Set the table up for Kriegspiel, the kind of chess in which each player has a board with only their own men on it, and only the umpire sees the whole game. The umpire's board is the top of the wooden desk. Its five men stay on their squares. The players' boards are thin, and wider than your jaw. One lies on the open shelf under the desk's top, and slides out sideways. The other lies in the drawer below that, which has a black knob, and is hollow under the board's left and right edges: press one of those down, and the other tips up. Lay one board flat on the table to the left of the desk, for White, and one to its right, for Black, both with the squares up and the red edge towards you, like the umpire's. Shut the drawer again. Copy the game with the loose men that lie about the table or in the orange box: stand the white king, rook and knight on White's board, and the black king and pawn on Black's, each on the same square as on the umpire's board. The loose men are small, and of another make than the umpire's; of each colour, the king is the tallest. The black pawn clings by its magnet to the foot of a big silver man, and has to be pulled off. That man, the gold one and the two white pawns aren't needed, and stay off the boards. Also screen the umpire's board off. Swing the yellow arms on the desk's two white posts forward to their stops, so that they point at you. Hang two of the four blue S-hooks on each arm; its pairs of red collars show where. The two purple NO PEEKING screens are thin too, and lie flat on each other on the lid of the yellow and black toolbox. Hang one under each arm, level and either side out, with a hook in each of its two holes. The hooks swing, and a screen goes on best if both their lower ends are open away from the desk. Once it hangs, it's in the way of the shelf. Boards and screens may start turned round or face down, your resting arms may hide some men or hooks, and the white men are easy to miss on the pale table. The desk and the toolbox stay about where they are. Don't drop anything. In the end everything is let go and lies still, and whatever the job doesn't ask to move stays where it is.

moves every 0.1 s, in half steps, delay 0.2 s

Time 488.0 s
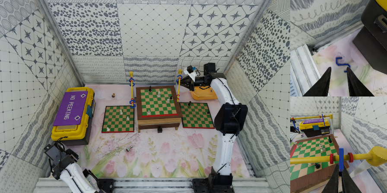C551 R552660410409535524526500597005 L395703305451581530552500585036

R500508502
R502514504
R510518501
R518520497494500502496
R524518496
R526514496
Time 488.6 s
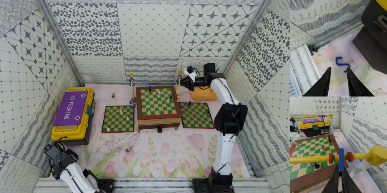C551 R553661410410535525526500597005 L395703305451581530552500585036

R530510500498500502496
R532506506500500502496
R526510506
R520516505
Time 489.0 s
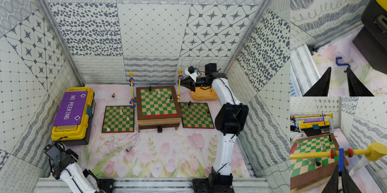C551 R555660409410535525526499596005 L395703305451581530552500585036

R510528505494498504496
R506530502492498503496
R504528504494498504496
R502524504494498504496
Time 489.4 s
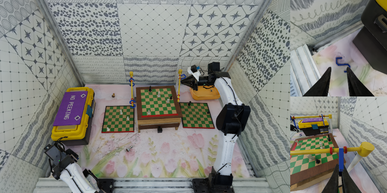C551 R558658410410535527528498596005 L395703305451581530552500585036

R500514502
R500512502
R500506500
hold
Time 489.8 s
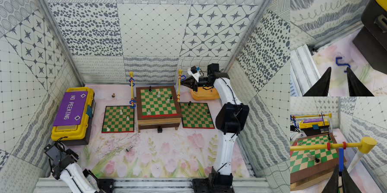C551 R558661410410535525527500596005 L395703305451581530552500585036

hold
hold
R514488495502498500496
R527480490506498500496
R533454458510498499496
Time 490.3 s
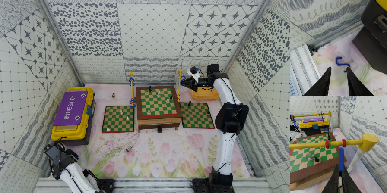C551 R558662410410535525527501596005 L395703305451581530552500585036

R537434426514498499496
R516424381510496499496
R494404347514492501496
R474412338512490501496
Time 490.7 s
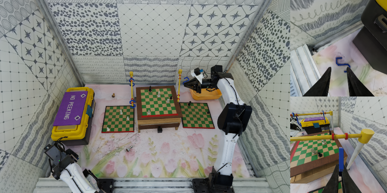C551 R564661405410536525527501596005 L395703305451581530552500585036

R464434345508490503496
R462468375502492504496
R460492399500492504496
R460502435500492504496
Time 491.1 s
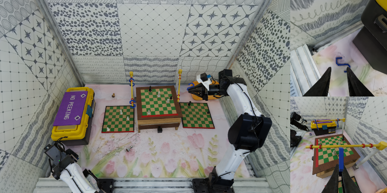C551 R562650382410536524524497597005 L395703305451581530552500585036

R462504462504494502496
R465504484504496502496
R466504494
R468504494502500502496
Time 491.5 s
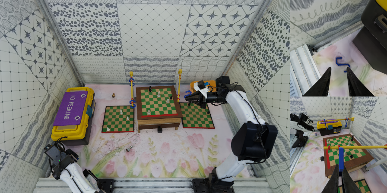C551 R556653371409536519521500598005 L395703305451581530552500585036

R471506488500500502496
R481498487
R489488491
R494482494
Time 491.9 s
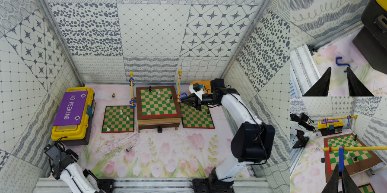C551 R552657371408535517519503598005 L395703305451581530552500585036

R497482492
R497484490
R495484490
R497488490
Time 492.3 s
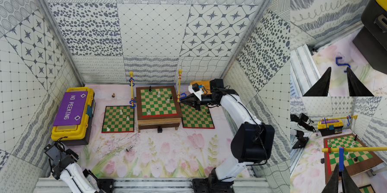C551 R551657371408534517520503598005 L395703305451581530552500585036

R498494496
hold
R500506502
R500506502
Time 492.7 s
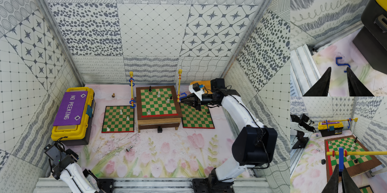C551 R550654370408534518519500598005 L395703305451581530552500585036

R500506502
R500504500
hold
hold
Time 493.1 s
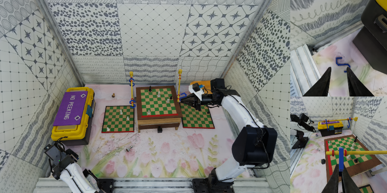C551 R551655370408535518520501598005 L395703305451581530552500585036

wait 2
R496504506502500500496
R489506511504500500496
R485512511
R483514511
R485516509
R485512509
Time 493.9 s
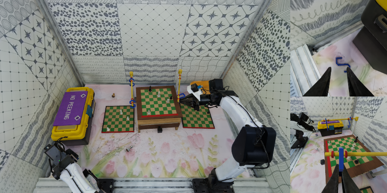C551 R549656370408534518519500598005 L395703305451581530552500585036

R485512509
R486510507
R490514503
R496516500500500500496
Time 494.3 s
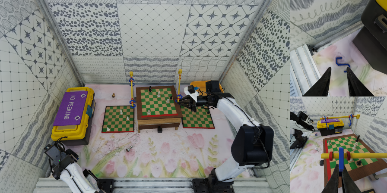C551 R546660371408535518519501598005 L395703305451581530552500585036

R500506502
hold
hold
hold
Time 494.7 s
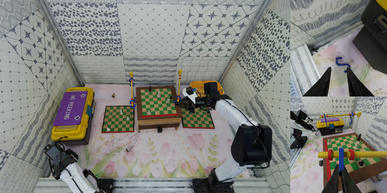C551 R545662370408535517519501598005 L395703305451581530552500585036

R514502495
R527504488498498500496
R537506486
R541504485
R539506488
R537506490494498502496
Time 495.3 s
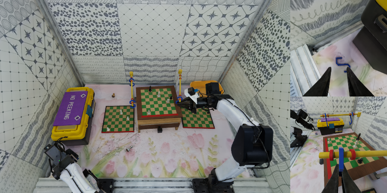C551 R548662370408535518519500598005 L395703305451581530552500585036

R536506494494498504496
R536504496496498504496
R532504500
R528504500
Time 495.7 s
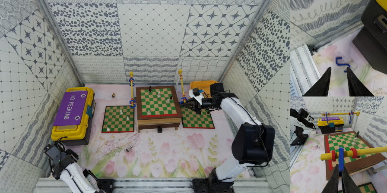C551 R553662369408535518519500598005 L395703305451581530552500585036

R526504500
R526504500
R528502504496502502496
R528500508
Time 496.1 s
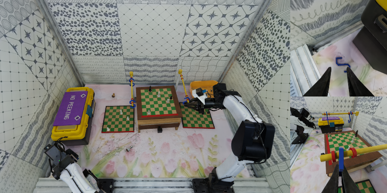C551 R557662369408535517518499598005 L395703305451581530552500585036

R522500507
R514500507
R508502503
R508502503
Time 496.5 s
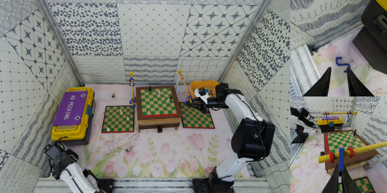C551 R560662370408535518518498598005 L395703305451581530552500585036

R508502503
R508502503
R508502503
R508502503
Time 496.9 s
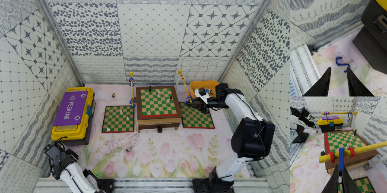C551 R560662369408535517518499598005 L395703305451581530552500585036

R508502505
R506502504
R506504502
R504506502
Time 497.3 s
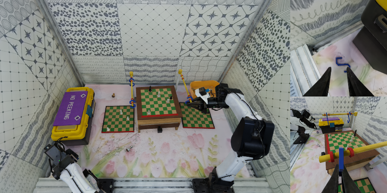C551 R560661369407534517518500598005 L395703305451581530552500585036

R504504502
R504506502500502498522 L477508517506502506500
R504506502500502498522 L454518533511502515500
R502504500500502498517 L452542533507502510500
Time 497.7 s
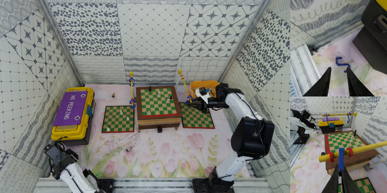C551 R561661370407534517518500598007 L394703305450581531552500585036

R486500493 L458552527505502508500
R500496476494494502500 L467536522505502508500
R517488461490490503500 L473522518505502508500
R536478474498494502500 L483514513505502508500
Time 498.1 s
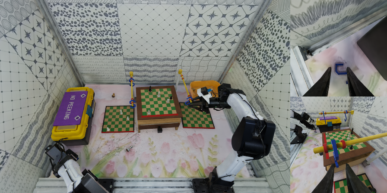C551 R563662371408535520521501598025 L391713307452583529552500586036

R547470493506500500500 L492518505502502504500
R530474494508500501500 L498516502
R510480493506498500500 L498508502
R499488492 L496500504
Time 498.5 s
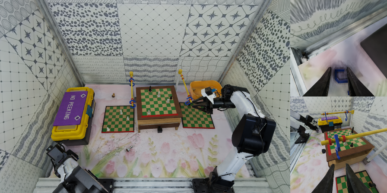C551 R569661369408535519521502598025 L389717308451582529552500586036

R496490494
R496490496
R498490496
R498492498 L502504500
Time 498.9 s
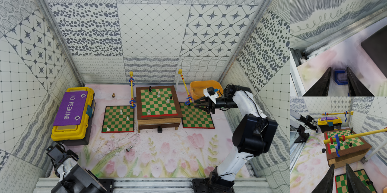C551 R570660369408535519521501598025 L388717309450582530552500586036

R498494498 L504504498
hold
hold
hold
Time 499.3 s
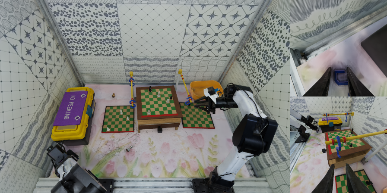C551 R570659368408535518520500598025 L389717309451582530552501585036

hold
L500498500500500500464
L500498500500500500464
L500500500500500500478
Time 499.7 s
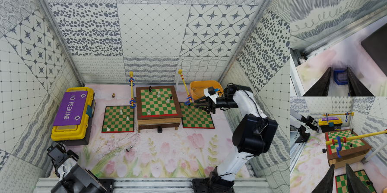C551 R570659368408535518520501598025 L389717309451582530553501585029

L500500500500500498478
L500500500500500498478
hold
hold
hold
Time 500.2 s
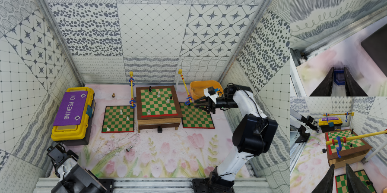C551 R570659368408535518520501598025 L389717309451582530552500585023

hold
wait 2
R492480463492508503492 L524480498499508492490
R487462427484518507492 L551462493497518482490
R453448395469520516494 L570416508515536489490
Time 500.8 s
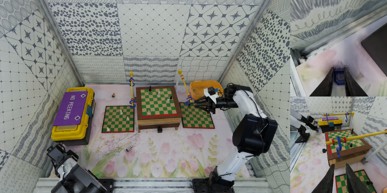C551 R570659368408535518520501598024 L389717308452582530553500585023

R423434385465518522500 L583386521532552498490
R396428401460506527500 L594374528542558507490
R383434418454498531500 L604372535544560509490
R384428434450490533500 L607368547545562513490
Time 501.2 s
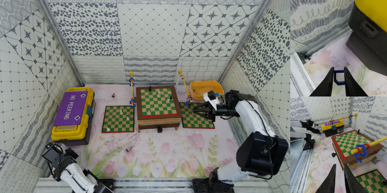C551 R561653351407532520526516595017 L395701310453575547565493576023

R384424436450486533500 L605358555549564519490
R386410435452480533500 L604360561553566521490
R386402433452474531500 L604364563555568522490
R387396425452468531500 L608372561555572522490
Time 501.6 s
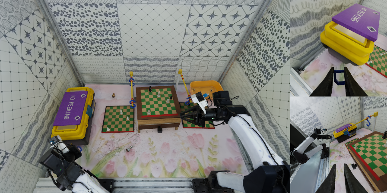C551 R541643337402522504513541590017 L407678316462555574584487553023

R387392417454464529500 L607368557559572524490
R397410419458466525500 L609364545562572526490
R408420428462470524500 L612360535564570528490
R425450451471484516500 L613362519566570528490
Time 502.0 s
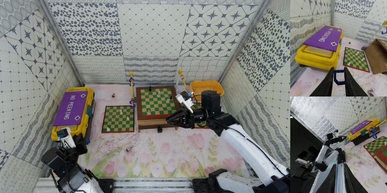C551 R522634324402508481491564576017 L423663324488532594598487517023

R435478480475496508500 L616368507566568526490
R445486486488502507500 L613378493567566522490
R451482483497504508500 L615386483567566522490
R470480492505508510500 L608390469569564518490
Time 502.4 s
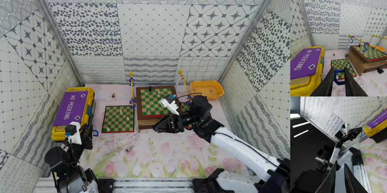C551 R509629313407499463476577559017 L440646327522504597597499478023

R486478503507512510500 L607392459569564514490
R495478516509514511500 L603400453569562512490
R497480516509514511500 L602406446569562510490
R497480514509512511500 L598414440570560508490
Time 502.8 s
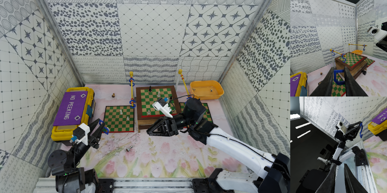C551 R504629309408499461475579556017 L458632324557481580582519446023

R497480514509512511500 L594418436572560507490
R499484510509510509500 L595424430572560505490
R500488506506508506500 L595428424572560503490
R502494502504504504500 L589432420568558498490
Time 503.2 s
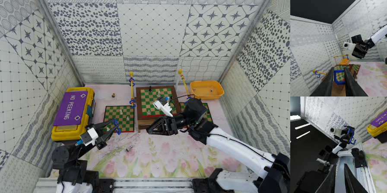C551 R503628311407497464475578558017 L475622317583467545556539427023

R502496500 L581426419565554494490
R504500496 L558434434551540491490
R504502496 L540446446537530490490
R504502496 L514460465525514492490
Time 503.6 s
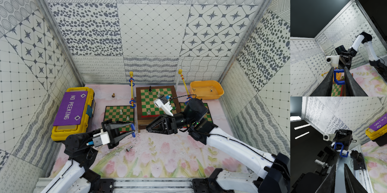C551 R503627312406496466475576560017 L492616309593463506528558423023

L502472476514506493490
L495478482510502493490
L495482486508502495490
L497484488506502494490
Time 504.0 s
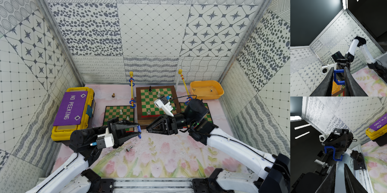C551 R503627311406496466475576560017 L496613306592462495522565427023

L497484488504502494490
L497486490
L498490496
L498492500
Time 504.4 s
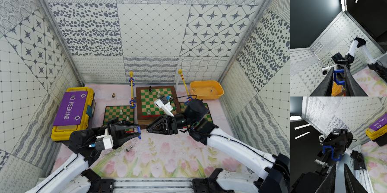C551 R503627311406496466475576560017 L496612304592461493522566429023

L500496502
hold
L500500504
L500500504
